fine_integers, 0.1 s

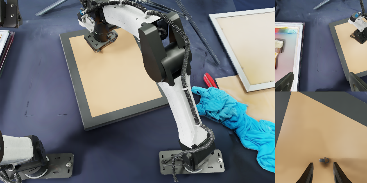R 424 69 44, 18 18 -97, 68 -74 -1, 35. L 277 276 319, 49 0 -87, 1 -100 0, 94. Camera -122 1 721, 46 -9 -88, -4 -100 8
42375,6907,4399,-28135,-10930,-3642,3540,27727,27578,31861,-30391,-102,-7909,9400

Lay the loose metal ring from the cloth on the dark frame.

42444,6634,3185,-28216,-10874,-3507,3564,27716,27574,31875,-30390,-92,-7912,9400
